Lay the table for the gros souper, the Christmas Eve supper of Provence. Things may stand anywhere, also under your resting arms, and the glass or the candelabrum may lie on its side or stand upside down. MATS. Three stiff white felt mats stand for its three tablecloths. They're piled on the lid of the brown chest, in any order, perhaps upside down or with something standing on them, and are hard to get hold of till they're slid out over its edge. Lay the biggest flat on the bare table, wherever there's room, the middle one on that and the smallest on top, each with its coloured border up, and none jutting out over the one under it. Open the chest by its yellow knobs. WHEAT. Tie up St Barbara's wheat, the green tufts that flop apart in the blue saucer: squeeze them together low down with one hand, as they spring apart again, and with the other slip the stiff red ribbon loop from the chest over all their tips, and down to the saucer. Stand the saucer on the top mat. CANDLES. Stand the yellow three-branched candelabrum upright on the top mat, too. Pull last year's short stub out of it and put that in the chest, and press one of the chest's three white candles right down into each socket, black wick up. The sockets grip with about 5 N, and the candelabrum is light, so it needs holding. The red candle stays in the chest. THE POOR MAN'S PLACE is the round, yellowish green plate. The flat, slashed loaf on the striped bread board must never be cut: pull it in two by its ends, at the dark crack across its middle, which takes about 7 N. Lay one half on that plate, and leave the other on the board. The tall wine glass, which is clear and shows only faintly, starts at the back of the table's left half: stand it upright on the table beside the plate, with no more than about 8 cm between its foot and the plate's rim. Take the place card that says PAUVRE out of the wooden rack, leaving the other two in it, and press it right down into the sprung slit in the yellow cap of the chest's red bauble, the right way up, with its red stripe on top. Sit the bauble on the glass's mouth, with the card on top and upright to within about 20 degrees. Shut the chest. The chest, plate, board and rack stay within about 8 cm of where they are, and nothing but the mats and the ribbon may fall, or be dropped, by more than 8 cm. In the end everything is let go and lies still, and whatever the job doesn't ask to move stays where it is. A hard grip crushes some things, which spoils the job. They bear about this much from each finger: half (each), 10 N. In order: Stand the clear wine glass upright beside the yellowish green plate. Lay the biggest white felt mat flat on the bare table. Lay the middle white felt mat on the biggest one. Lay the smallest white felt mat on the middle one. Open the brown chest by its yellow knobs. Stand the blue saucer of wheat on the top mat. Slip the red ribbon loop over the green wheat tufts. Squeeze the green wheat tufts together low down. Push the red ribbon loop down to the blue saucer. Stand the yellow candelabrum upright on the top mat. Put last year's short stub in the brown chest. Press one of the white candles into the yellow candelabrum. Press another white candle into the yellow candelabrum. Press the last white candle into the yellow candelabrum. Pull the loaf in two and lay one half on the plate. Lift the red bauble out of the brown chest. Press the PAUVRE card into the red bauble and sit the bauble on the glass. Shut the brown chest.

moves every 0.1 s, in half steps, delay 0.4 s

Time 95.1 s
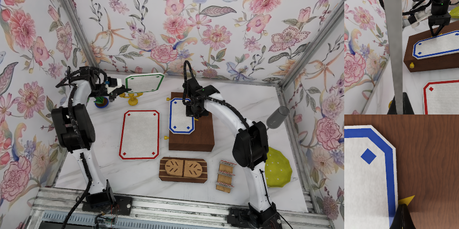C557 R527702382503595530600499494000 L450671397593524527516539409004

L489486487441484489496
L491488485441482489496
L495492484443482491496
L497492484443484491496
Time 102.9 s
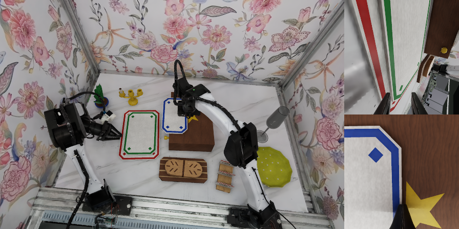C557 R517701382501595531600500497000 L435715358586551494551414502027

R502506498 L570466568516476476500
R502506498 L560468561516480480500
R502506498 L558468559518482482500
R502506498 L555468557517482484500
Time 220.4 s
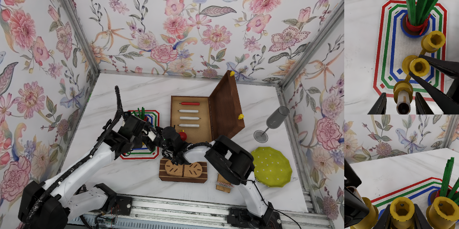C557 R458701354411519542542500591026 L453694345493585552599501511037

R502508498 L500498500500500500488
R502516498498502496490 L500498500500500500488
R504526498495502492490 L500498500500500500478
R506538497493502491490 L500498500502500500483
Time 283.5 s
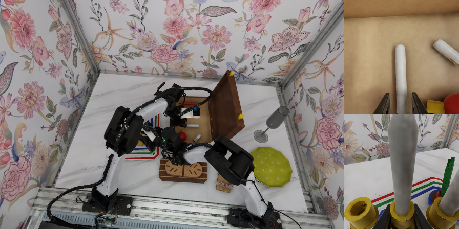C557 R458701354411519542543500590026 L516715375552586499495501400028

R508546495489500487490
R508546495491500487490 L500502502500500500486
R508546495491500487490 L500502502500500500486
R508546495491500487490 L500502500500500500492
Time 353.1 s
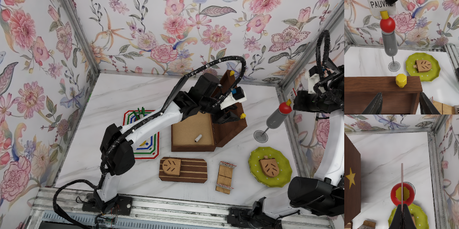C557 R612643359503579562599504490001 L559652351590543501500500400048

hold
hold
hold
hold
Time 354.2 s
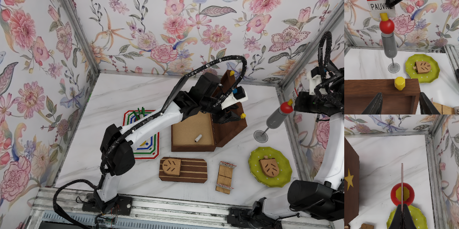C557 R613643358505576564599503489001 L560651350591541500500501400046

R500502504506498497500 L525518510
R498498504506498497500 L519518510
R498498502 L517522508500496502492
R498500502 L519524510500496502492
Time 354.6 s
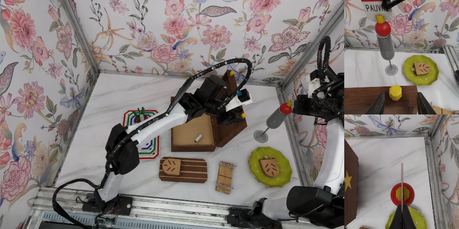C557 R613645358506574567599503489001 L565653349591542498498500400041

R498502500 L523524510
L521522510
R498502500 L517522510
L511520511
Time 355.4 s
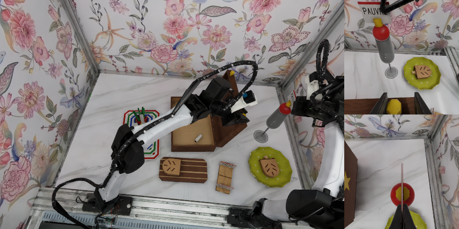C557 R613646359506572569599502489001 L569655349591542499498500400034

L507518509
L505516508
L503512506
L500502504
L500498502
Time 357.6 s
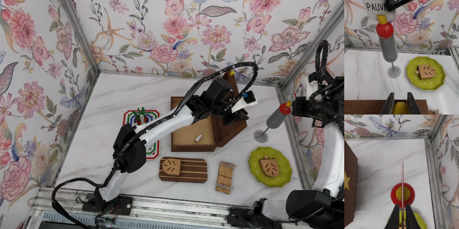C557 R613647359506572569599502490008 L570657351591542501501501400017

R500500500500500500513 L489500493
R502500500498502500506 L477500492
R497496490496500502500 L449500489499504506500
R494492478 L422502485497506512500
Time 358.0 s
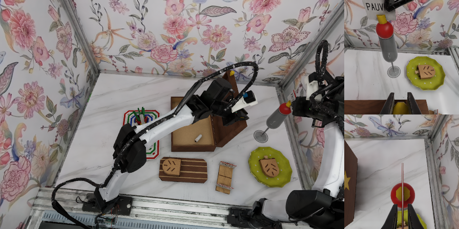C557 R613647359506572569599502490016 L570657351591542501501501400017

R493478467 L398504481496504522500
R494462456 L382510481497504528500
R495460462 L400514481497502528500
R494454458 L398520481499502530500
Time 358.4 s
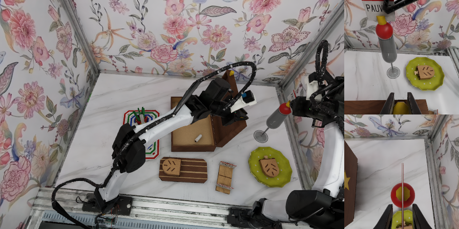C557 R613647358506572569599502490025 L569656351591541500500501400017

R494454452 L394524482499502532500
R496464460 L406524482499500528500
R494460452496498500525 L398530483499500530500
R489460445494498503525 L392534484499500530500
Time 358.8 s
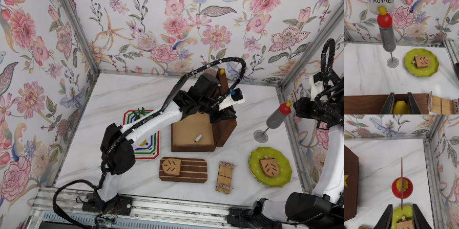C557 R613643354506572569599502489025 L558655351589546498498500400017

R490466453494498503513 L406534484499500528500
R490466453496498502521 L400538485499498530500
R488476453492496505520 L396544485499498532500
R490486461492498505511 L408542486499498528500
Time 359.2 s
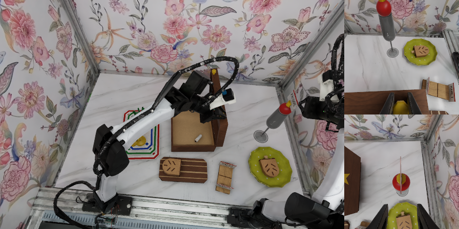C557 R613634348507571570599501489043 L547656350584554498497500400017

R491492473492496505500 L402548487499498532500
R493508485491496507500 L399554489499498532500
R495510490491498507500 L411550488499496530500
R498510496492498505500 L403560491499494532500
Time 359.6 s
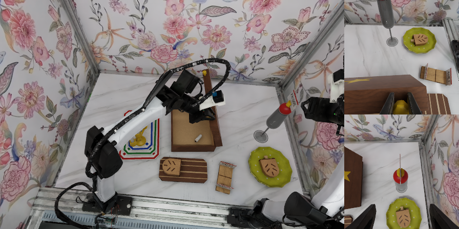C557 R613627342509570571599500488069 L538658350581559498496501400017

R498510500492498505500 L399566493499494536500
R500510502494498505500 L409562492499494534500
R500510502494498505500 L405572493499494536500
R500510502494498505500 L403580495501492538500
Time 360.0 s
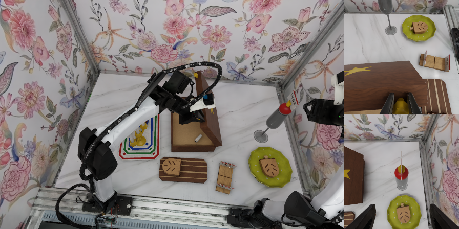C557 R612625339508570571599500489069 L528662350576565497495501400017

R502508502494498505500 L413574496501492536500
R502504502 L413582496501492538500
L411588498501494538500
L416586500501494538500
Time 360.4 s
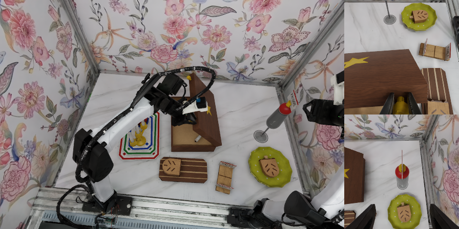C557 R611625339507571570599501489069 L520667350571570497495501400017

L414598500500492542500
L416608502500492544500
L422600501500492542500
L426608503500494542500
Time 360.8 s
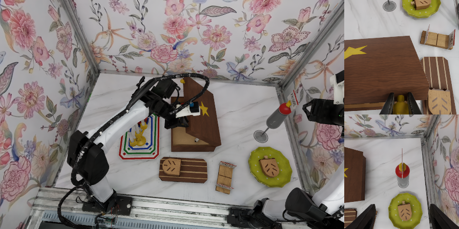C557 R612626339506572569599502490069 L514672350567574498496502400017

L434610502502496540500
L442596501501498536500
L446602499499498534500
L451600494499500532500
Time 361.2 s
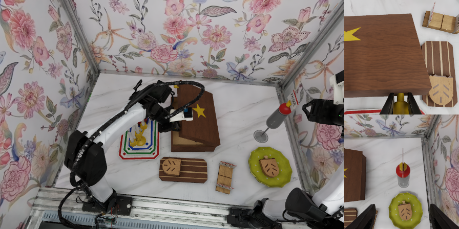C557 R611626339505572569599502490069 L506681350559580499498500400017

L457588494501500528500
L457598494499500530500
L459600496499500530500
L463594495501500530500
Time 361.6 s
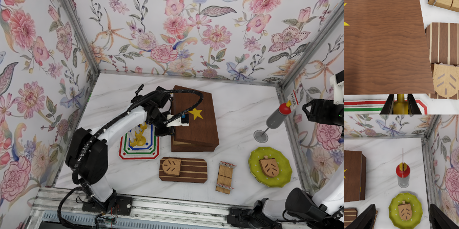C557 R611626339505572569599502490069 L500691350550587499500499400017

L465586495501500528500
L469558495502500524500
L471538495504500520500
L471532495504500518522
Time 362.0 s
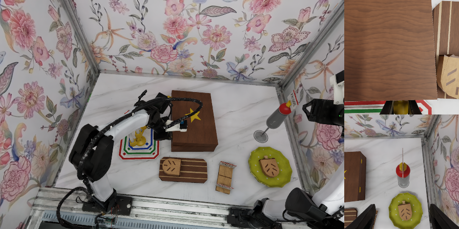C557 R611626339505572569599502490070 L496704350542591498500498400017

L471532495504500518522
L471530493502500518513
L473528488499500516500
L475524486497500514500
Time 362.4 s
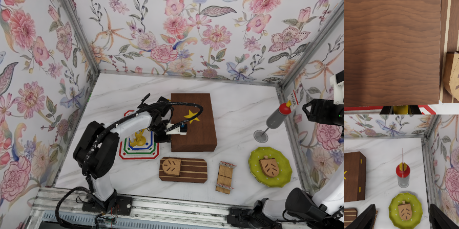C557 R611626339505572569599502490070 L496709350538592497500497400017

L481514490497500510500
L487504491497502508511
L489498487495500507511
L490476483492502503511
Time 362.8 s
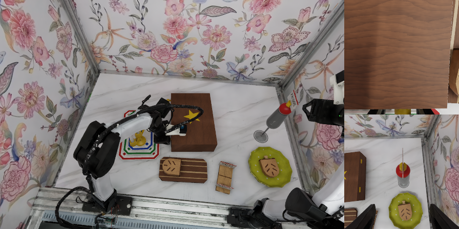C557 R611626339505572569599502490070 L494712350534594499500499400038

L492456481492500501506
L493428472495502494500
L497406464499502486500
L499402464500502482500
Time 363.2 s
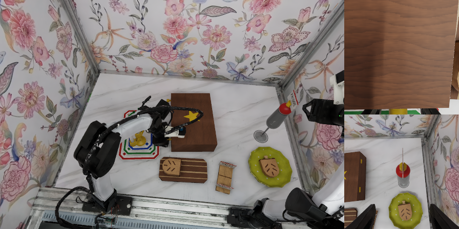C557 R611626339505572569599502490070 L492713349530595498500498400049

L497406448500504476506
L494418434498504474505
L489424421495506472500
L492444438494504476500
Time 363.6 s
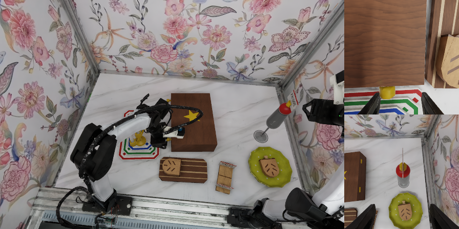C557 R611626339505572569599502490070 L490707345529595496499496400053

L492448436492504477500
L490450431492504477500
L482444415492506475500
L488444431494504476500
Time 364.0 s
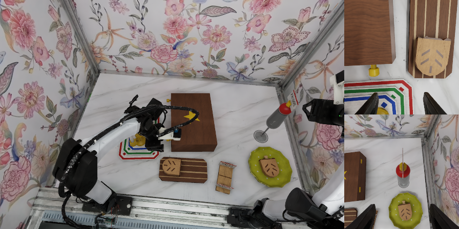C557 R611626339505572569599502490070 L488696337538593497497498400058

L488442433496504474508
L486446431498504476508
L481444427498504474505
L487452447498502478500
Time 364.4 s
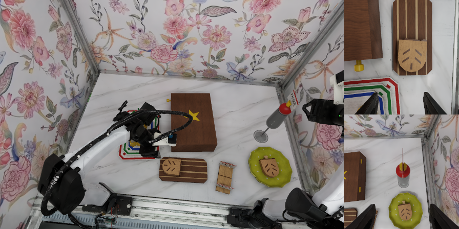C557 R611626339505572569599502490070 L485691327545589495494497400058

L492460455496502480500
L494468456492502483500
L492468455494502482500
L494466458494502482500
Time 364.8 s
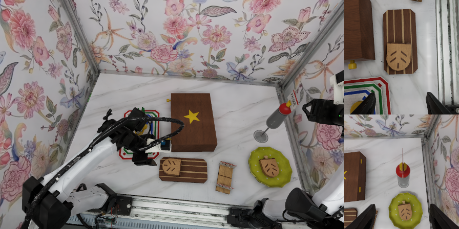C557 R611626339505572569599502490070 L483684319552586495492499400065

L495470464495502484500
L497474470495502486500
L498478474495500488500
L500478476495500486500
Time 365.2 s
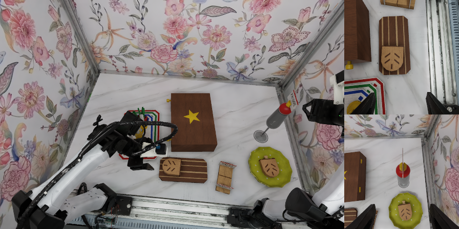C557 R611626339505572569599502490070 L481680314556582495491500400065

L500478474495500486500
L500478474495502486500
L500478476495500488500
L500482482495500488500
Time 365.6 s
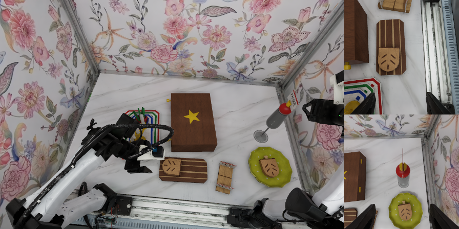C557 R612626339505572569599502490070 L480677310559581495490501400065

L503484486495500490500
L503484490495500490500
L503486490495500490500
L505484489497500490500
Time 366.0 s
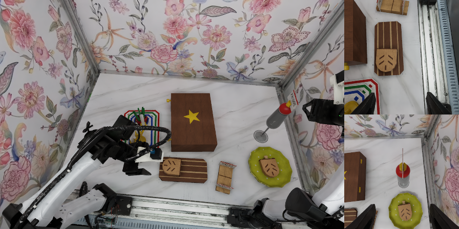C557 R612626339505572569599502490070 L479676308561579494490501401065

L505486491497500490500
L503490494497500494500
L502494498
hold
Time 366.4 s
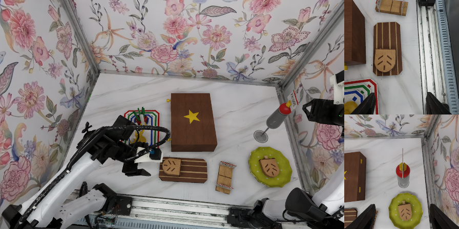C557 R612626339505572569599502490070 L479676307561579493490500401065

hold
hold
hold
hold
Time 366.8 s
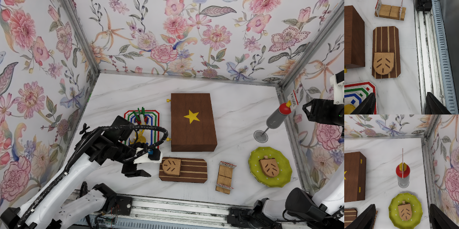C557 R612626339505572569599502490070 L479674306564577492489499401065

hold
hold
hold
hold
hold
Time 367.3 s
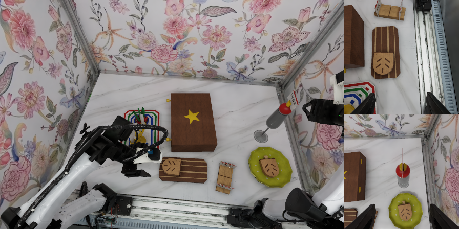C557 R612626339505572569599502490070 L479674306564577492489498401065

hold
hold
hold
hold
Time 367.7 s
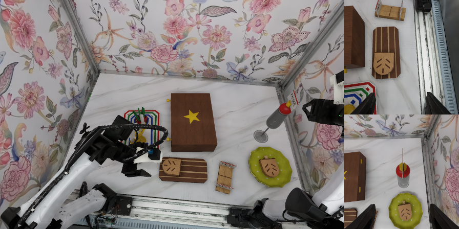C557 R612626339505572569599502490070 L479674306564576492489499401065

hold
hold
hold
hold
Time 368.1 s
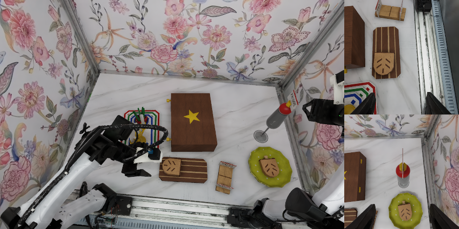C557 R612626339505572569599502490070 L479674306564576492489499401065

hold
hold
hold
hold
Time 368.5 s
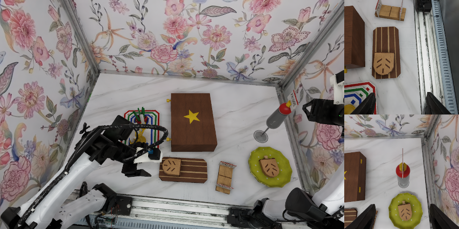C557 R612626339505572569599502490070 L479674306564576492489499401065

done
